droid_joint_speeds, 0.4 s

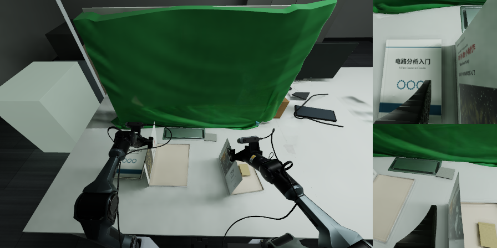R joints 20 70 -54 -5 23 15, 356 -180 252, 76 24 -60, 22 -97 -11, 88. L joints -2 93 -79 0 49 2, 426 296 209, 50 -1 -86, -3 -100 0, 90. Camera -71 48 906, 67 2 -74, 1 -100 -1

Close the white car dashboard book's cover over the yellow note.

[0.26, 0.44, -0.53, -0.23, 0.82, 0.32, 0.10, 0.00, 0.00, 0.00, 0.00, 0.00, 0.00, 0.10]
